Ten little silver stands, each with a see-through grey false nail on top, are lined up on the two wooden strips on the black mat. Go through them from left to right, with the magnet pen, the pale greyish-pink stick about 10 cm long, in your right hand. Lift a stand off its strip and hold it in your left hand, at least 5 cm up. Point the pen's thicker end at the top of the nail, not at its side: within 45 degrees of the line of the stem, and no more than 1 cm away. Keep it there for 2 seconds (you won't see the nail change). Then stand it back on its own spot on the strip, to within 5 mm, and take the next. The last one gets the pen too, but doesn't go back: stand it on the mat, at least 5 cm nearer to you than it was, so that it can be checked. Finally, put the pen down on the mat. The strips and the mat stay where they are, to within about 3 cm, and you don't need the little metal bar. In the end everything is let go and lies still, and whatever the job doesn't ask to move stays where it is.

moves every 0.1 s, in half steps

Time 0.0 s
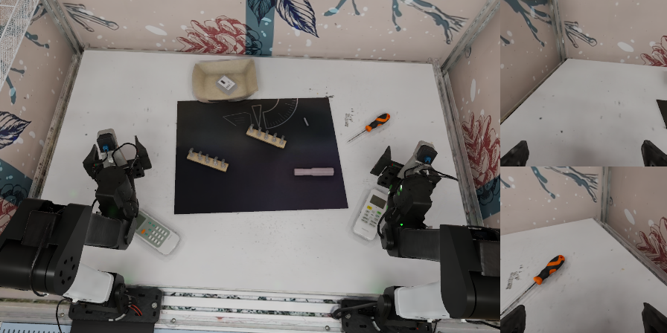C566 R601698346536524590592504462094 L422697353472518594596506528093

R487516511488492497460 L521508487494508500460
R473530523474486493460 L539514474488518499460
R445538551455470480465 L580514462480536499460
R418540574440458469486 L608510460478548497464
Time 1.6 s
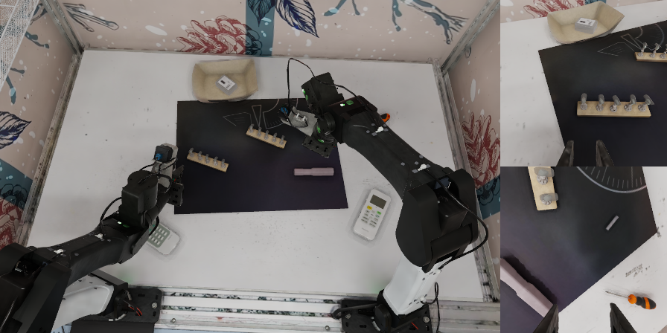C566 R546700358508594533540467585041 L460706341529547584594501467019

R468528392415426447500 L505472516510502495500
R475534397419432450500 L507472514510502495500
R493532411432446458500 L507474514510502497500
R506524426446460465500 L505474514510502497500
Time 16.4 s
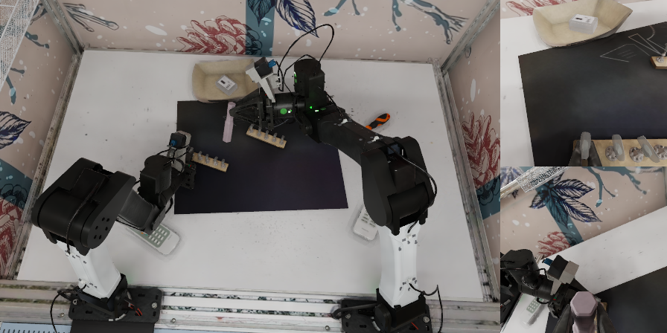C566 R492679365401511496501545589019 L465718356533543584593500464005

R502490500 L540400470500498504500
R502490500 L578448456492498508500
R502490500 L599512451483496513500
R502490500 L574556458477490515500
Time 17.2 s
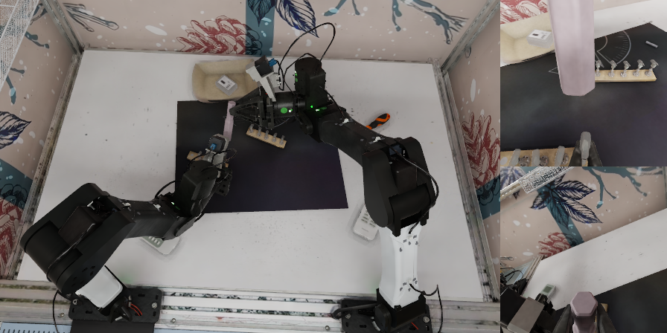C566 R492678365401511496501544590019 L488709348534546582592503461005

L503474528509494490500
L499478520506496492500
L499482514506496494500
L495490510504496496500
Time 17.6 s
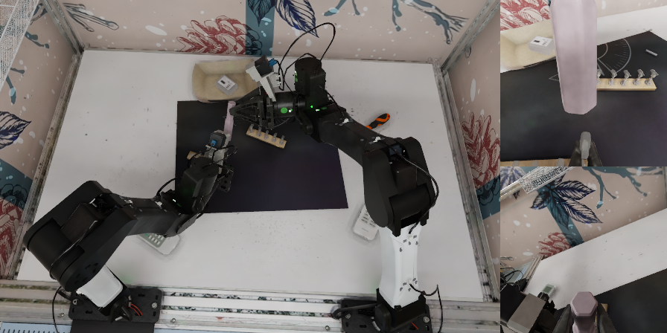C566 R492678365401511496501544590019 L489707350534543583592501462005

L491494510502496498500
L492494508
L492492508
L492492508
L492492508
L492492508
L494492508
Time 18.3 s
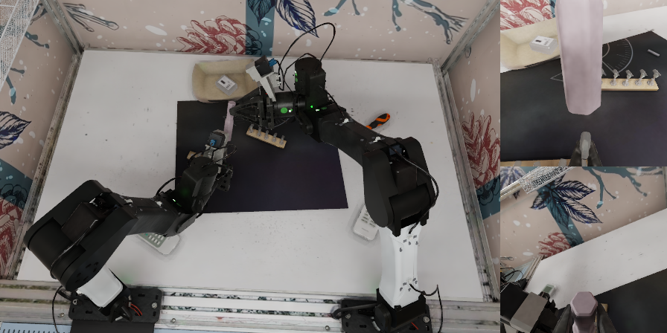C566 R492678365401511496501544590019 L488707351533543584593501463005

L496492506
L500492504
L500492502
L500492502
L500492502
L500492502
L500492502
L500492502
L500492502
L502492502
L502494502
L507482510
L513472521502500496500
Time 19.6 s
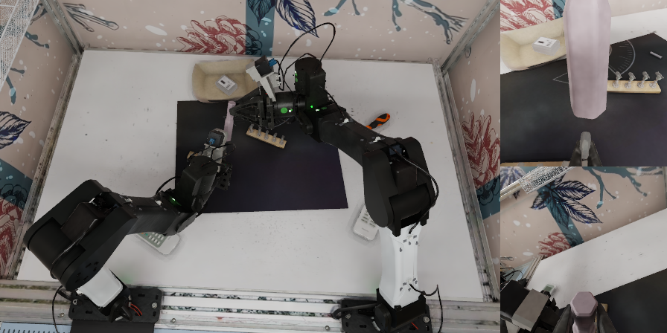C566 R492678365401511496501544590019 L488706352533542585593501464005

L515468525
L511476519500500498500
L506492506
L502502498
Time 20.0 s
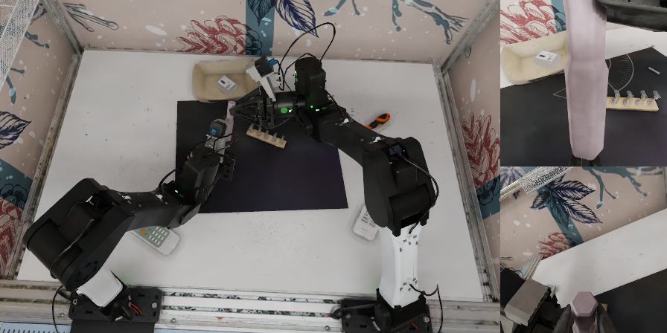C566 R492678365401511496501544590019 L490702356533540586593500465005

L500506496
L500508496496502504500
L500508496496502504500
L500508496496502504500
L500508496
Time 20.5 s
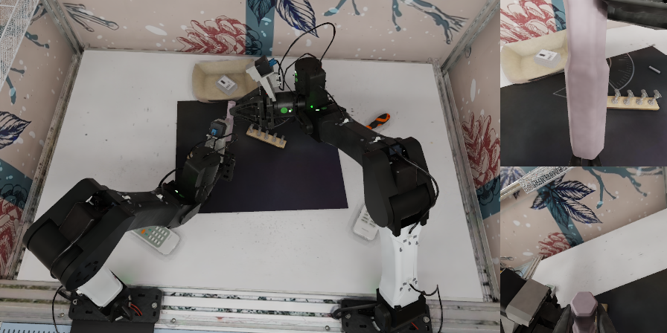C566 R492678365401511496501544590019 L490702356532541585594500465005

L500506496
L500504496
L502504496
L502502498
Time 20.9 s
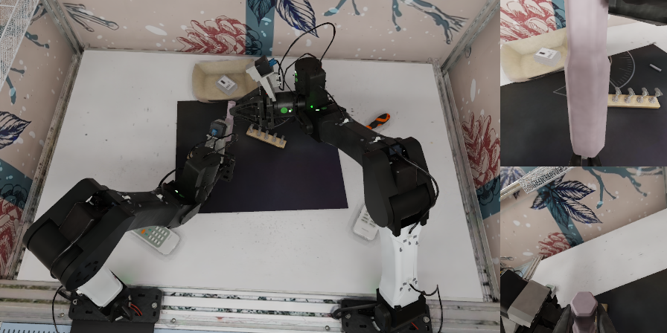C566 R492678365401511496501544590019 L489703356532541585594500465005

hold
hold
L502502498
L502502498
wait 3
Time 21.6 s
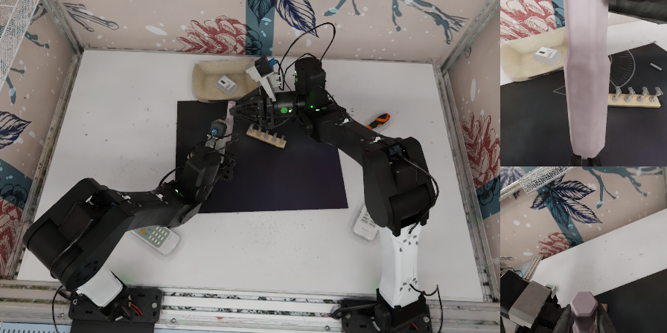C566 R492678365401511496501544590019 L489703355532542585594501465005

hold
hold
hold
hold
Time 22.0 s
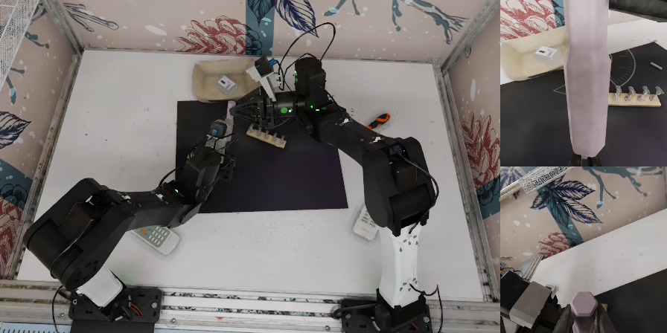C566 R492678365401511496501544590019 L489703355532542585593501465005

hold
hold
hold
hold
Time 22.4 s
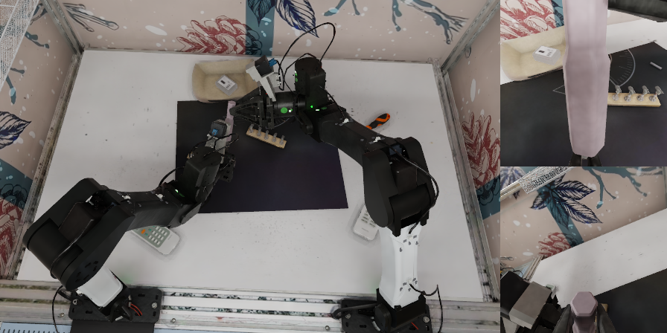C566 R492678365401511496501544590019 L489703355532542585593501464005

hold
hold
hold
hold
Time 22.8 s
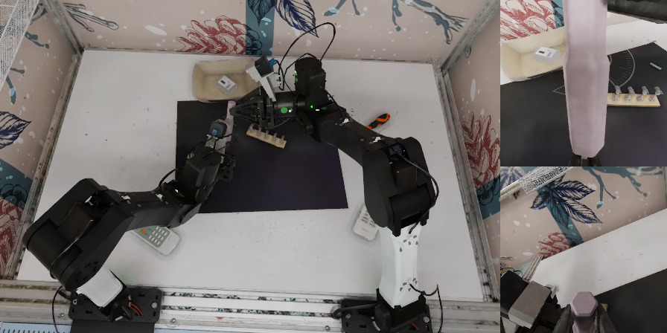C566 R492678365401511496501544590019 L490703355532542585593501464005

hold
hold
hold
hold
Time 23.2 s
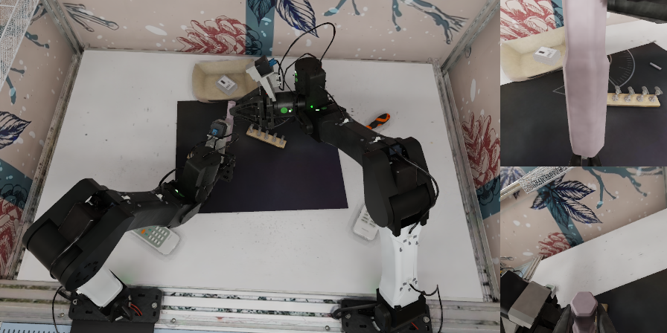C566 R492678365401511496501544590019 L490703355532542585593501464005

hold
hold
hold
hold
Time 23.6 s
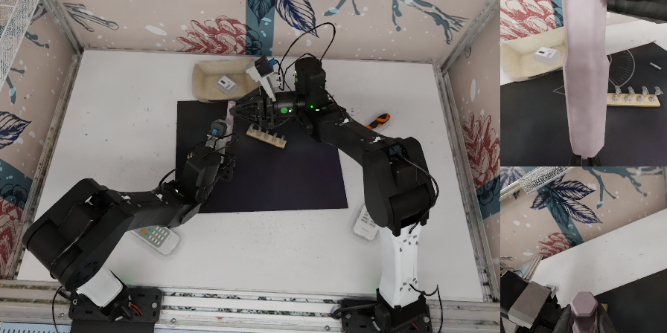C566 R492678365401511496501544590019 L490703355532542585593501464005

hold
hold
hold
L480502491
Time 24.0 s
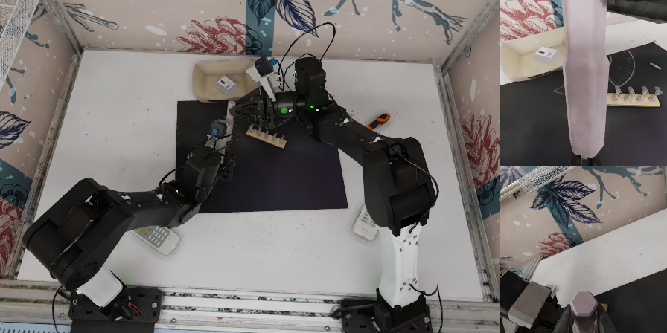C566 R492678365401511496501544590019 L490703355532542585593501464005

L463502486
L427512478
L401524475
L393528474
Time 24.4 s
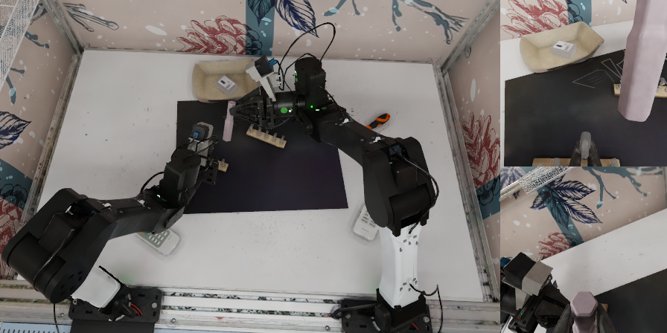C566 R492678365401511496501544590019 L477704353530543585594501467005

L399520477
L434532495502508498500
L461550512502510498500
L495562520502512498500
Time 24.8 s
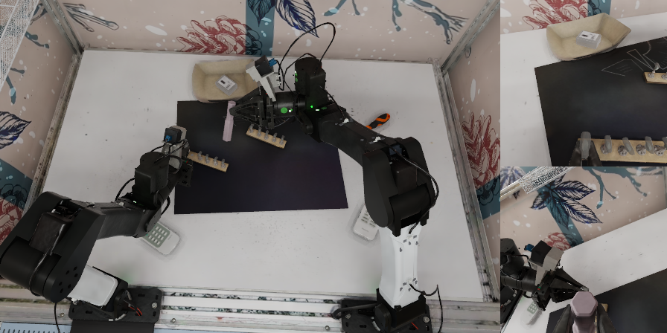C566 R492678365401511496501544590019 L463709354529544585595500468005

L509566518502510498500
L517546513506508496500
L515528513508506496500
L511514511510504497500
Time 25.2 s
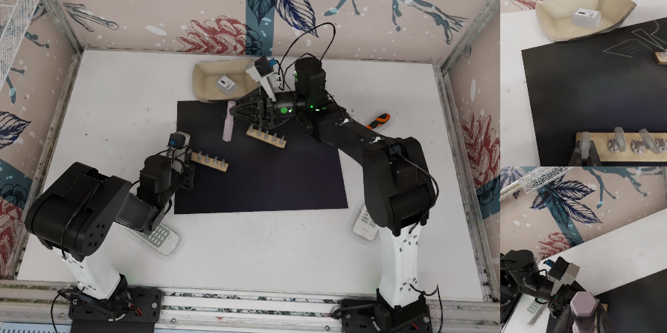C566 R492678365401511496501544590019 L464718355531546583594500465005

L508508508508502496500
L506508502506502496500
L504508500
L504510498
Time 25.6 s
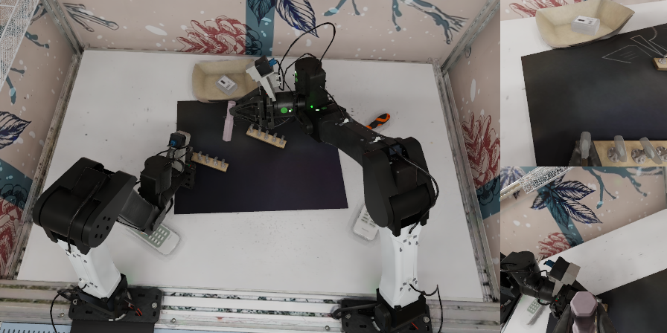C566 R492677365401511496501544590019 L465718357532542585594500465005

L504512496
L502514496
L502516494
L502516494
L502516494
L502516494
L502516494
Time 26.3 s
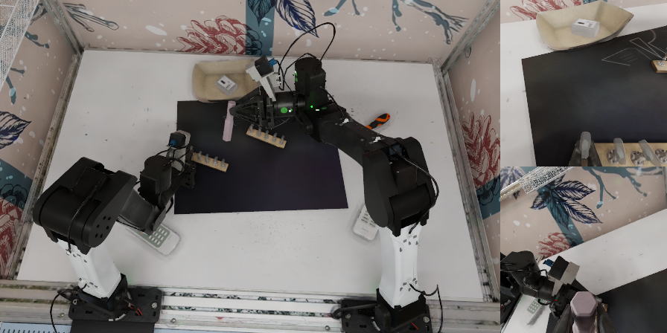C566 R492677365401511496501544590019 L465717357532541585594500465005

L502516494
L502514494
L500510496
L500506496
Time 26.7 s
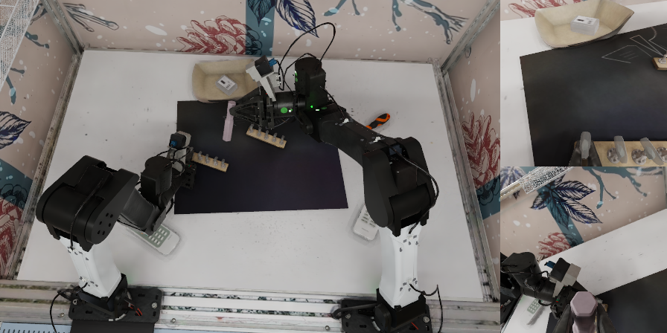C566 R492677365401511496501544590019 L465718357532541585594500465005

L500508496
L500508496
L500508494
L500508494
L500508496
L500508496
L500508494
L500508494
L500504496498500500514
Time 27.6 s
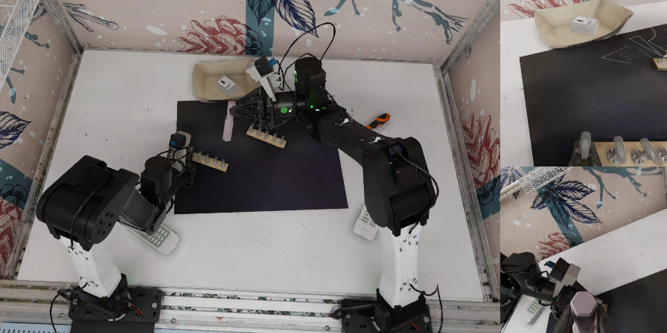C566 R492677365401511496501544590019 L465718357532541585593500464005

L500502496498500500513
L500498498500500500509
L500494498
L499488490502500498500
L495482482
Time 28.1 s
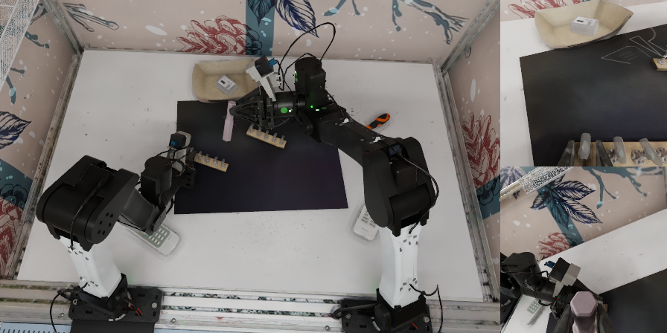C566 R492677365401511496501544590019 L465718357532541585593500464018

L491478474
L490478467504500498500
L497502446496500502500
L504526424486500507500
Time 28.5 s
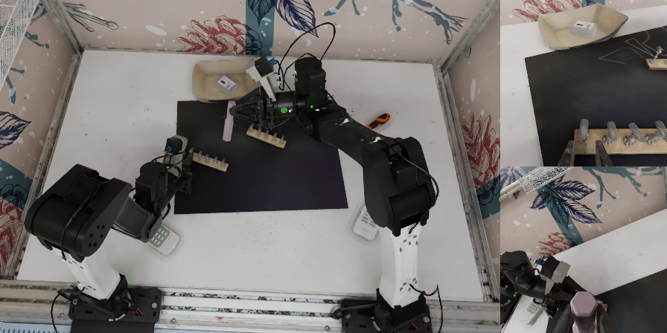C566 R492677365401511496501544590019 L464716351533541585593500463018

L521528447486500507500
L529526481490496505500
L511524513492490504500
L495524526494486504500
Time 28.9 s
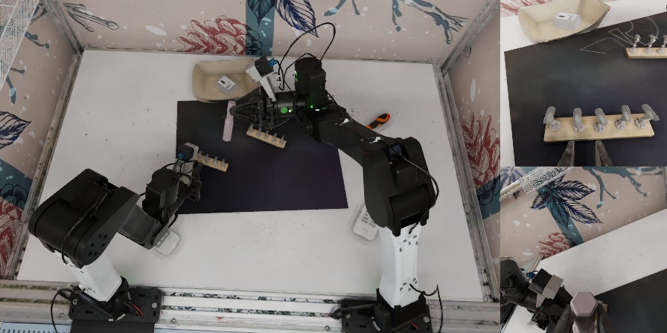C566 R492677365401511496501544590019 L470717348535543583592501461018

L491514522496490500500
L497504516500494496500
L496504508
L496504504
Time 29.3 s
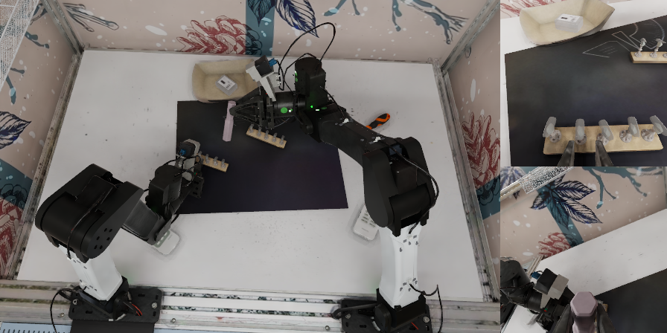C566 R492677365401511496501544590019 L471718351534542584593501462018

L494504502
L494504502
L492504502
L492504502
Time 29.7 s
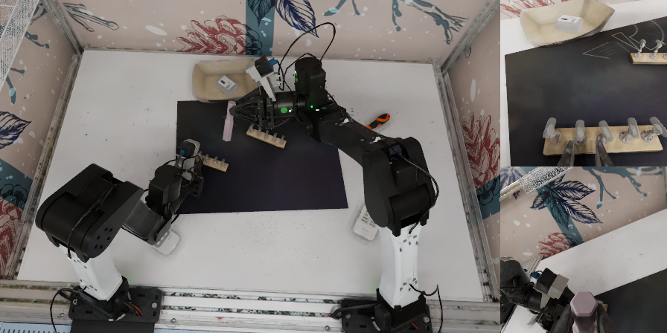C566 R492677365401511496501544590019 L471717351534542584593501462018

L492506502
L492506502
L492506502
L492506502
L492506502
L494504502
L496502500
hold
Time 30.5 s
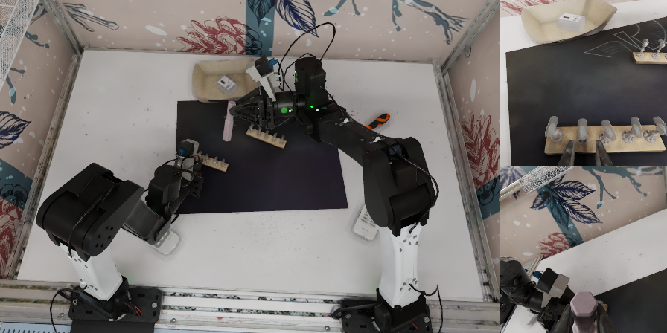C566 R492677365401511496501544590019 L470718351533542584593500463018

hold
L498504504
L498506508
L501506514
L505502518
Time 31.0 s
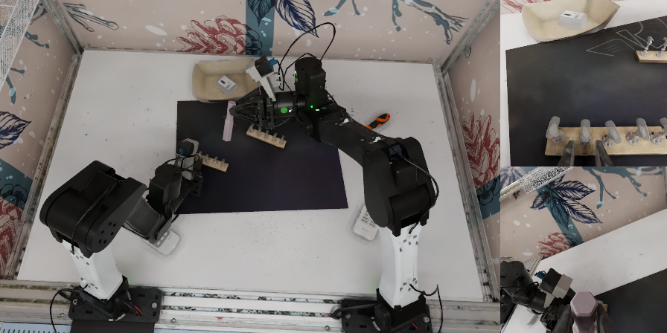C566 R492677365401511496501544590019 L470719352533543584593500464018

L507498518
L505500512
L502504506
L500508500
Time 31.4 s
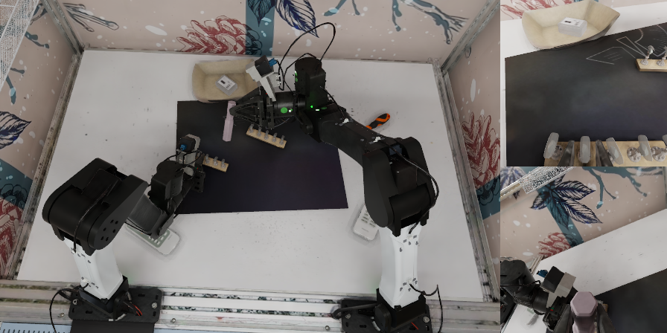C566 R492677365401511496501544590019 L471718354533541585593500464018

L498508500
L498508498
L498506498
L500506498
L500506498
L500506498
L500506498
L500506498
L500506498
L500504498
L500504500
hold
L500504500498500502488
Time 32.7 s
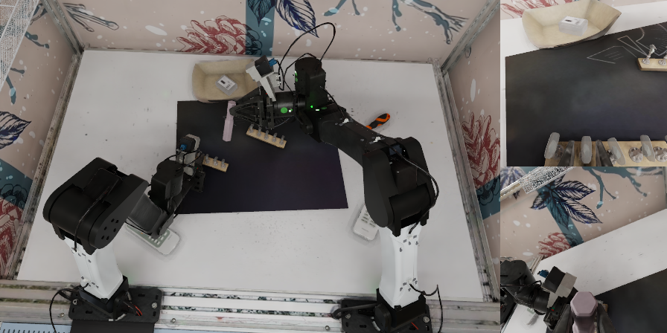C566 R492677365401511496501544590019 L471718355533541585593500464018

L498504498498498502488
L498504498498498502494
L500506498
L500480498500500500500
L500456498
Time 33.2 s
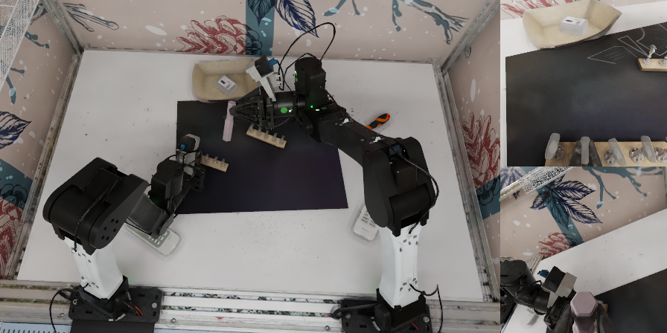C566 R492677365401511496501544590019 L471718355532542585593500464005

L509418486500500502507
L519388477500500504500
L559430477491500510500
L595496477481500515500
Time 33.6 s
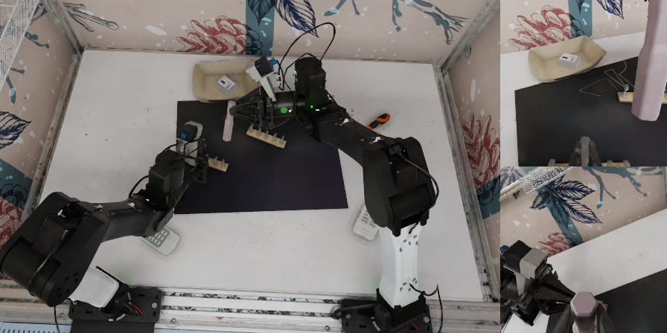C566 R492677365401511496501544590019 L478699354535536587593500463005

L585550480475498519500
L551558481477492519500
L516516503492490506500
L509478526504492494500
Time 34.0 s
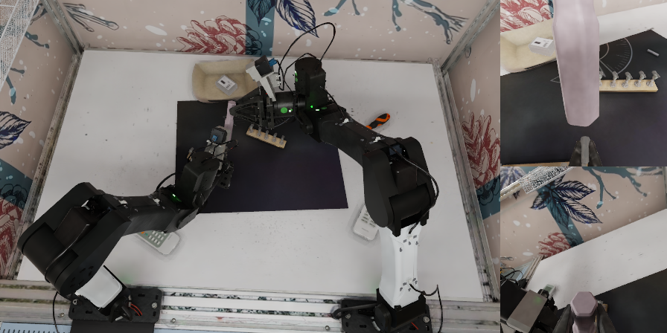C566 R492677365401511496501544590019 L489705352533546582592503461005

L509470528507494490500
L511476523506498492500
L505482514504498494500
L504486508504498496500
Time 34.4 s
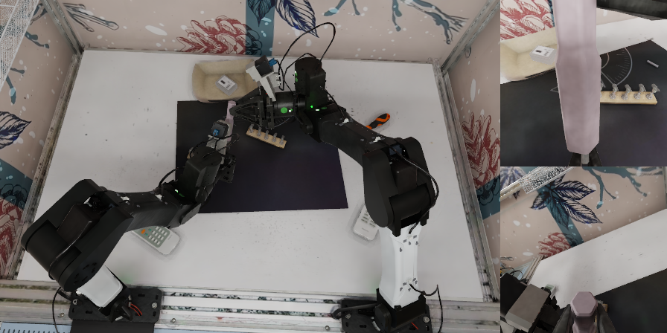C566 R492677365401511496501544590019 L490703355533543584593501463005

L502492504
L500496504502498498500
L498496504
L498494502
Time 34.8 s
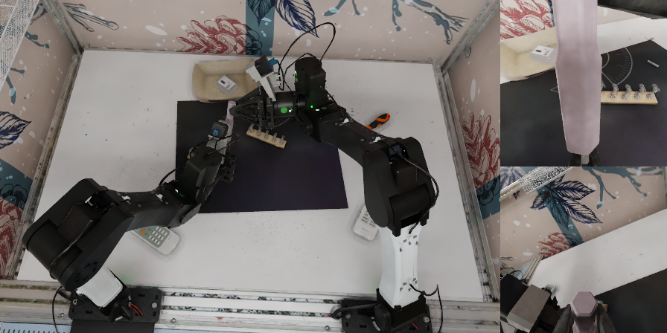C566 R492677365401511496501544590019 L490703355533543584593501463005

L498492502
L498492502
L500492502
L498492502
L498492502
L498494502
L498492502
L498492502
L500492502
L498492502
L498492502
L498488506
L496484508504496498500
L496484508
L498484506
L500488504
L500492502502500498500
L500492502
L500492502
L500492502
L502492502
L502494500
L502494500
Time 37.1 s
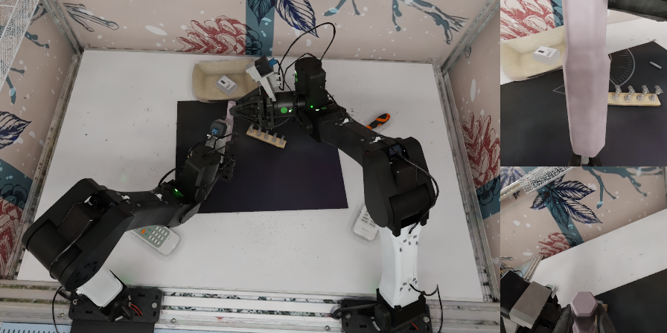C566 R492677365401511496501544590019 L489703355532543584593501464005

L502494500
L502494500
L502496500
L502496500
L502496500
L502496498
L502496500
L502496500
L502496500
hold
L502496498
L502496500
hold
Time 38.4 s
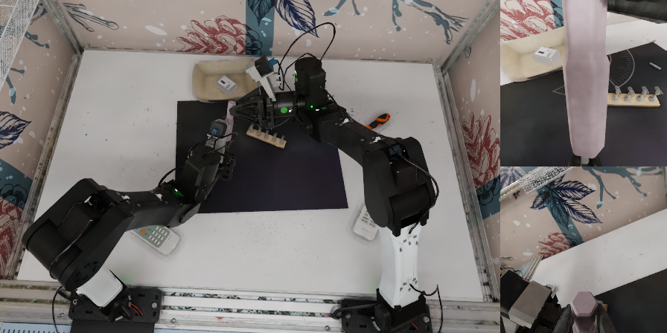C566 R492677365401511496501544590019 L489703356533542585593501464005

hold
L500496500
hold
hold
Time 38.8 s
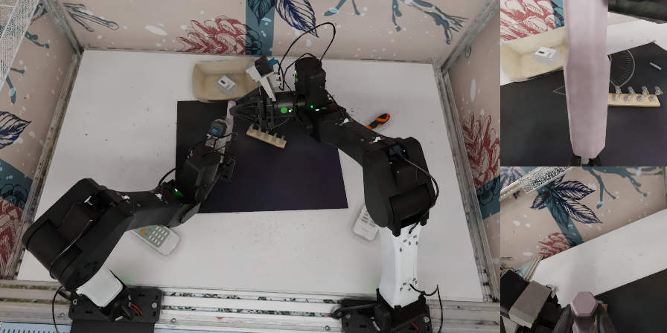C566 R492677365401511496501544590019 L489703356532542585593501464005

hold
hold
hold
hold
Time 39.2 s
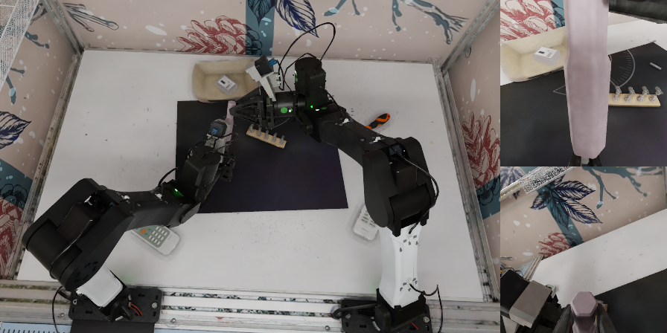C566 R492677365401511496501544590019 L489703356532542585593501464005

hold
hold
hold
hold
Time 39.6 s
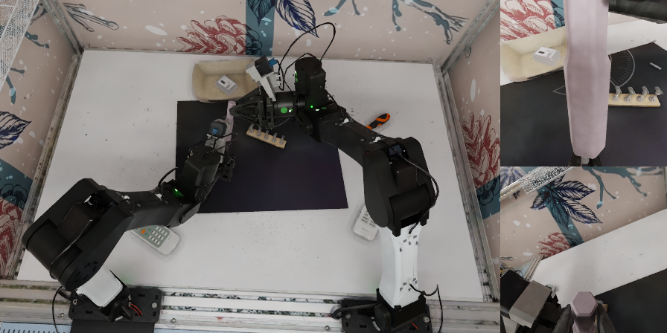C566 R492677365401511496501544590019 L489703356532542585593501464005

hold
hold
hold
hold
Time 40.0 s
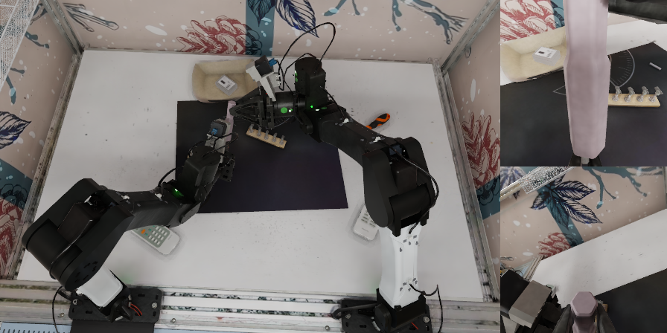C566 R492677365401511496501544590019 L489703356533542585593501464005

hold
hold
hold
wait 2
L481504489
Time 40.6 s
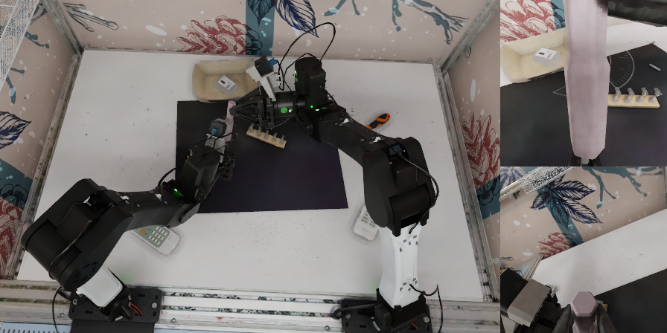C566 R492677365401511496501544590019 L489702356533542585593500464005

L461506480
L426514468
L406520463
L413536477
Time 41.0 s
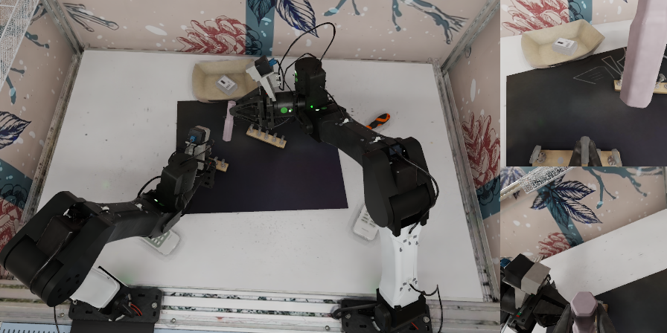C566 R492677365401511496501544590019 L476704351530543585594499467005

L434548495500504504500
L477554515502508502500
L505564522502510502500
L517562517502510502500
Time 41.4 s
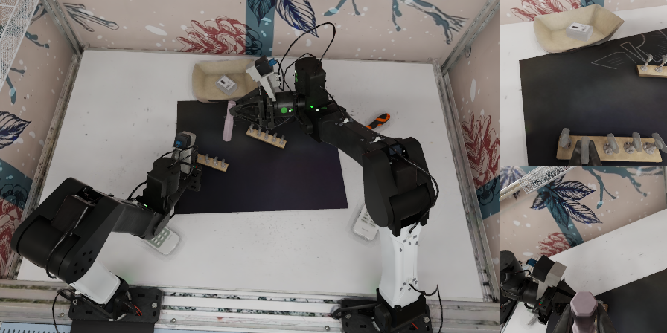C566 R492677365401511496501544590019 L469714352530544584594499467005

L517548513504508500500
L513522513508504498500
L511514513508504498500
L508508508
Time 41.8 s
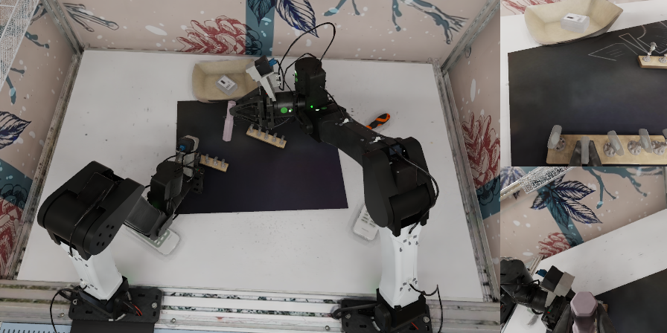C566 R492677365401511496501544590019 L470718353532543585594499465005

L508508506
L506508504
L504512502
L504516502
